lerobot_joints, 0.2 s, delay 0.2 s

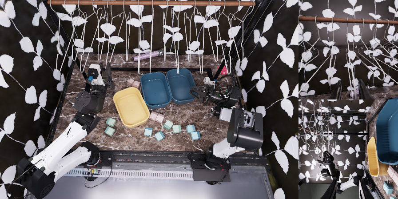R joints -13 89 28 65 -84 96, 311 -203 215, 33 94 1, -2 2 -100, 35. L joints -29 46 36 31 -21 8, 302 204 406, 95 -12 30, -12 -99 -1, 26. Camera -170 9 961, 49 1 -87, 3 -100 0
{"right_j1.pos": -12.8, "right_j2.pos": 88.5, "right_j3.pos": 28.3, "right_j4.pos": 65.0, "right_j5.pos": -83.6, "right_j6.pos": 95.9, "right_grip.pos": 37, "left_j1.pos": -28.9, "left_j2.pos": 46.3, "left_j3.pos": 36.1, "left_j4.pos": 30.6, "left_j5.pos": -20.9, "left_j6.pos": 7.8, "left_grip.pos": 28}

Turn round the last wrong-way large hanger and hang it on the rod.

{"right_j1.pos": -12.8, "right_j2.pos": 88.5, "right_j3.pos": 28.3, "right_j4.pos": 65.0, "right_j5.pos": -83.6, "right_j6.pos": 95.9, "right_grip.pos": 38, "left_j1.pos": -32.6, "left_j2.pos": 47.9, "left_j3.pos": 36.0, "left_j4.pos": 34.6, "left_j5.pos": -27.2, "left_j6.pos": 11.0, "left_grip.pos": 0}
